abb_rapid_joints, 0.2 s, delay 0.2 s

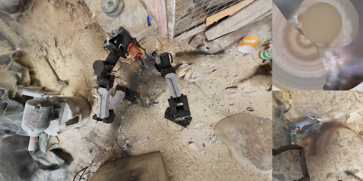R joints 37 107 66 -17 -15 -22, 327 76 70, 24 51 -83, 90 -44 -1, 44. L joints 10 52 65 -5 23 -117, 314 221 488, 96 -23 13, -3 42 91, 54. Camera 167 -50 1118, -11 18 -98, 39 -90 -21
T_ROB_R: MoveAbsJ [37.5,107.3,65.8,-17.2,-14.7,-22.1], vmax, fine, tool0;
T_ROB_R: g_MoveTo 43.6;
T_ROB_L: MoveAbsJ [10.2,51.6,65.3,-5.4,23.5,-117.4], vmax, fine, tool0;
T_ROB_L: g_MoveTo 54.0;

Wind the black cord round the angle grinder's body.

T_ROB_R: MoveAbsJ [34.5,91.7,48.9,-1.1,-22.6,-19.8], vmax, fine, tool0;
T_ROB_R: g_MoveTo 60.4;
T_ROB_L: MoveAbsJ [10.1,51.3,65.1,2.1,23.4,-117.4], vmax, fine, tool0;
T_ROB_L: g_MoveTo 13.5;
